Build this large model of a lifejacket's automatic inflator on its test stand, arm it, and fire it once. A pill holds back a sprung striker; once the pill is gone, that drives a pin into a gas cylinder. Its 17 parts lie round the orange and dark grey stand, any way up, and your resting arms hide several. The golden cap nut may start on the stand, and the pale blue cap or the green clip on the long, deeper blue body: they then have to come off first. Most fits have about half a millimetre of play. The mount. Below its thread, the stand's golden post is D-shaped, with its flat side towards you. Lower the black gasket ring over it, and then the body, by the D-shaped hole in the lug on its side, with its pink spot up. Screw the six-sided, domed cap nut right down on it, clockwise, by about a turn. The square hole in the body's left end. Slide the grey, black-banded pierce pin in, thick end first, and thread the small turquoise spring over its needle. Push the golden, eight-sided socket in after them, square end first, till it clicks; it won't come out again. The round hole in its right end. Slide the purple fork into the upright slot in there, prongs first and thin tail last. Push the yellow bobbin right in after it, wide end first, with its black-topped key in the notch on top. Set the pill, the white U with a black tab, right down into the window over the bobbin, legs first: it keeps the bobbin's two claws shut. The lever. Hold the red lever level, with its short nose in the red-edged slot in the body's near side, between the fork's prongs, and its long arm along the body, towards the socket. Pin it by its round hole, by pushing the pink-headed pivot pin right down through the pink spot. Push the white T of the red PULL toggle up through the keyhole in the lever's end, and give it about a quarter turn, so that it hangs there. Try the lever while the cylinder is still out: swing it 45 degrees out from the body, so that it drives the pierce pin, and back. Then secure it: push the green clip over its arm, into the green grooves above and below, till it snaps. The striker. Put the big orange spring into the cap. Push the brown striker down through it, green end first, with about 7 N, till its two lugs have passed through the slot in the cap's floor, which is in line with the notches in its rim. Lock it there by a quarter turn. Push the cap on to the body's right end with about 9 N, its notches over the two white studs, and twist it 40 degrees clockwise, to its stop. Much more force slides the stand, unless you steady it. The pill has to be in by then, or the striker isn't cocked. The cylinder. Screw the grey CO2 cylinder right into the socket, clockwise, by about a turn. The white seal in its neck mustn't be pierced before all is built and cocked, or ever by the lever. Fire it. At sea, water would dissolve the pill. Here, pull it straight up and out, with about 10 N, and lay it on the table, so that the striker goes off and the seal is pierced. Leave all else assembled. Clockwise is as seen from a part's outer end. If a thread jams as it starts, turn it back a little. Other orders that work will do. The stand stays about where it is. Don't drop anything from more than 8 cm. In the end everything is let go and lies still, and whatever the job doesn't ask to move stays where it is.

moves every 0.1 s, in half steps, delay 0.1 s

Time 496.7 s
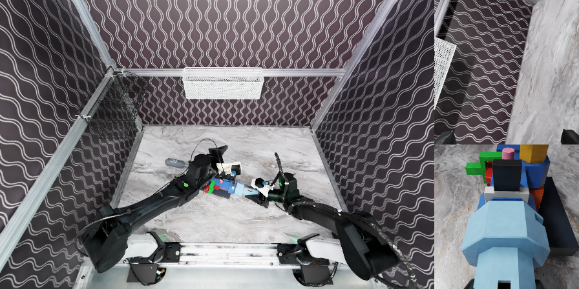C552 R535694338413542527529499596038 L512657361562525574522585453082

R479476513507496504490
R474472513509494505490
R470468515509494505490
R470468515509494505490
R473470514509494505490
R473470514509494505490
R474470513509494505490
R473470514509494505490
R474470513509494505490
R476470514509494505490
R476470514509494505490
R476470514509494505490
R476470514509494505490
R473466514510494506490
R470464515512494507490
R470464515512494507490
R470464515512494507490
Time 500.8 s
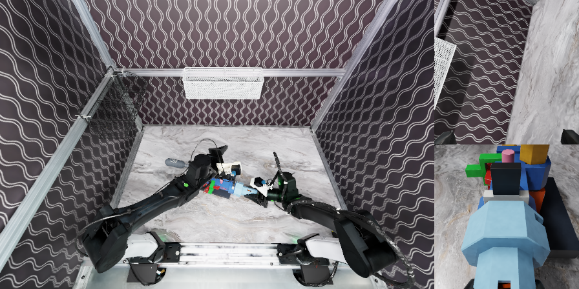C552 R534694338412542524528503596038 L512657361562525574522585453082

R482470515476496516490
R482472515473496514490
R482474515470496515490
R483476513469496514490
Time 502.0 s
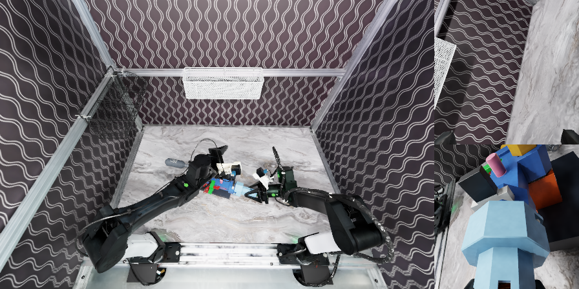C552 R534695338406534505523553582038 L512657361562525574522585453082

R492492505459498511490
R492494505459498511490
R492494505470498508490
R491494507479498504490
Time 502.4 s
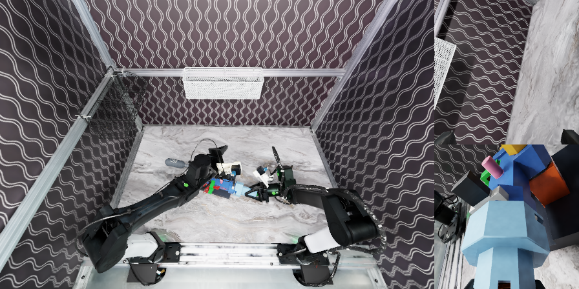C552 R534696338404529500520565573038 L512657361562525574522585453082

R500500500500500500490
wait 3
L481514517492502505500
L461528535484504511500
L452536542480506514500
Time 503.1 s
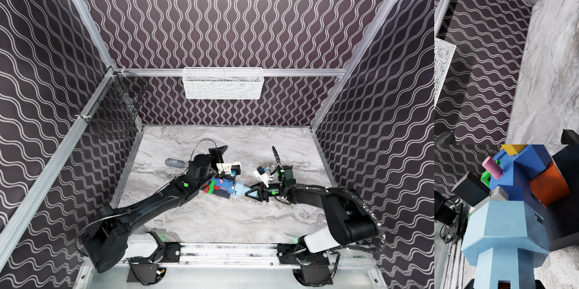C552 R534696338404529500520565573038 L510658363561527574522584451082

R500500500498500499514 L448546541475508515500
R500500500498500499514 L452554530471514518500
R500500500498500499513 L452560527468516518500
L447562527466518519496
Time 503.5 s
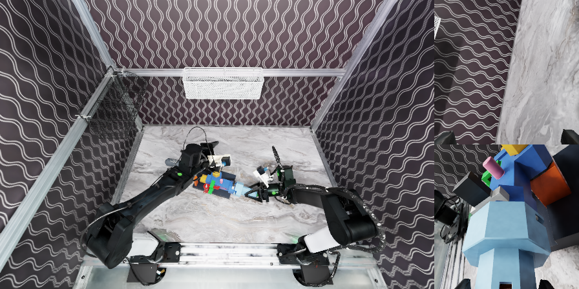C552 R534696338404529500520565573050 L499663372558540571517580442082

L446564521463518520500
L447564515464518518500
L446564510464520518500
L443568506462520517500
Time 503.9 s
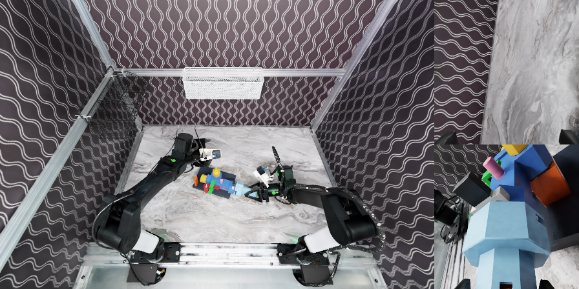C552 R534696338404529500520565573050 L490670379557553563510572432079

L448562502463518515500
L445562498463518515500
L443562494461518514500
L451554489465516512500
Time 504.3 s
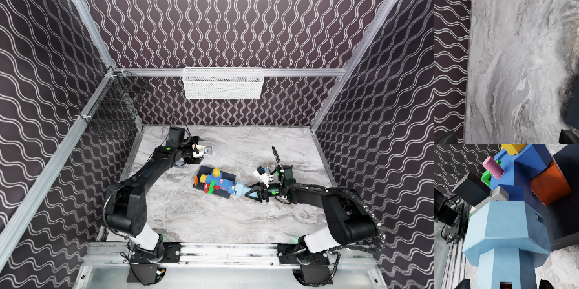C552 R534695338404529499520566573050 L479678385554567552500561421079

L445558486462516513495
L443560483460516513495
L450552482463516511500
L440556479462514510500
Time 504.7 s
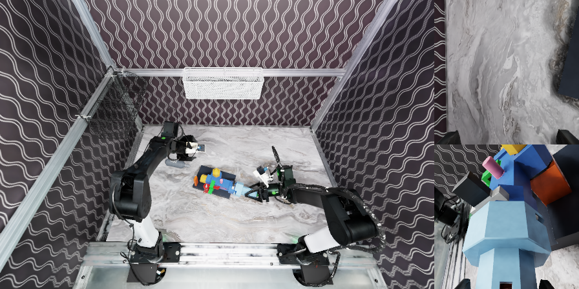C552 R534696338404529499520566573050 L469685389549577541493551414074

L440560472459514511500
L446552473460514509500
L441556470457512510500
L437558465454514510500
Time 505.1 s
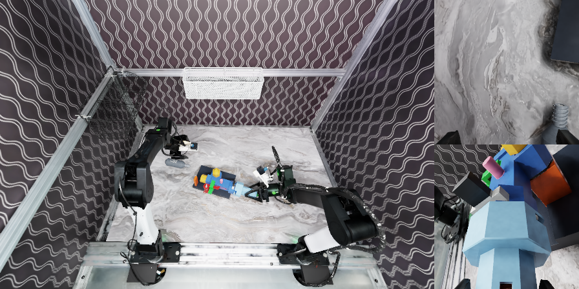C552 R534695338404529499520566573050 L460691392545584530487539409074

L438554464457512510500
L432556458456510511495
L435554453456510511495
L443548455456510511500
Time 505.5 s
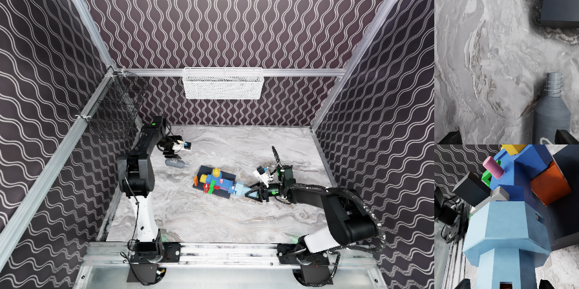C552 R534696338404529499520566573050 L449698394540590518482527405070

L451542453460508509500
L461536447461508507500
L468530444465506505500
L472524449468506502500
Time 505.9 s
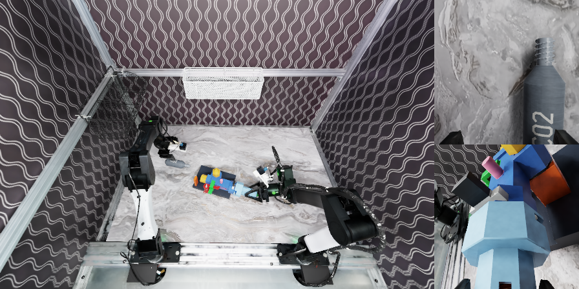C552 R534696338404530500520566573050 L442703394535593509479518404070

L477522449469504501500
L480522451469504501500
L482520452470504499500
L483520453470504499500
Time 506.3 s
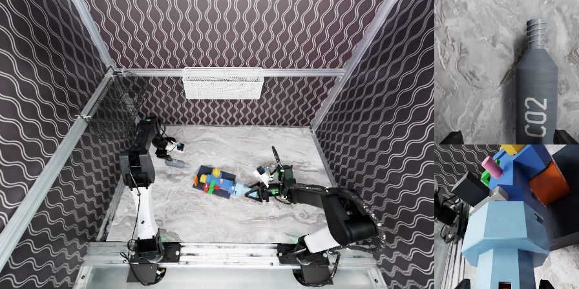C552 R534696338404530500520565573050 L439704394533594505477513404070

L484520451470504499500
L489516452473502498500
L494514450474502496500
L498510452477502496500
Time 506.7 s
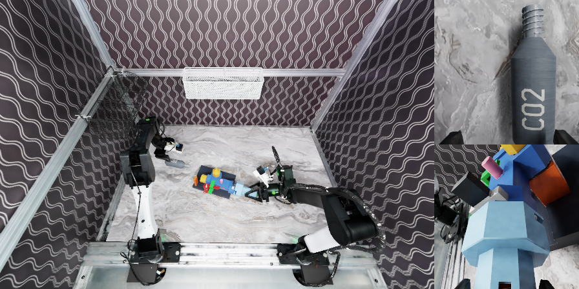C552 R534696338404530500520565573050 L437706394531595503476511403070

L500510453477502496500
L500510453477500496500
L500510453477500496500
L499510458480500495500
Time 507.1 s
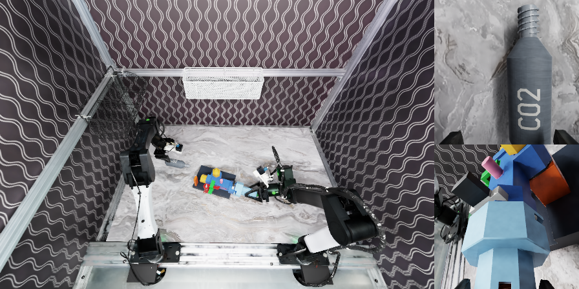C552 R534696338404530500520565573050 L437706393531595501476509403070

L502508464481500496500
L505506473486500496500
L505502480490500497500
L504500489
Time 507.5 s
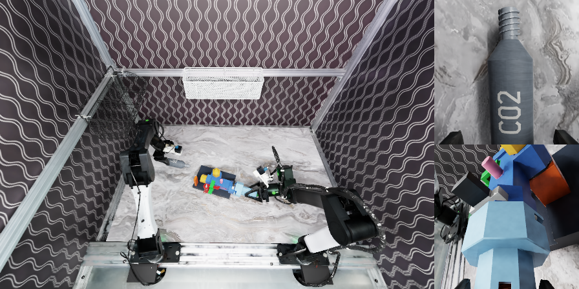C552 R534696338404530500520565573050 L436707389532594494476502403070

L505500496
L504500498
hold
hold
